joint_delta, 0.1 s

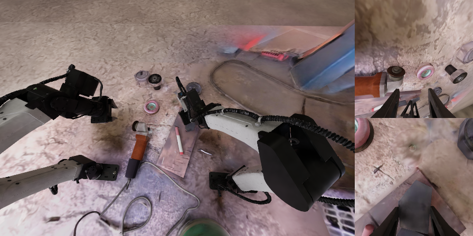R joints 36 94 49 -14 2 2, 307 -93 51, 42 27 -87, 56 -83 1, 48. L joints -18 68 56 -58 0 -113, 244 228 155, 32 -12 -94, 94 10 31, 44. Camera 22 -81 626, 41 5 -91, 7 -100 -3

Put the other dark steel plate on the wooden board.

R515485439592532559457 L500500500500500500501
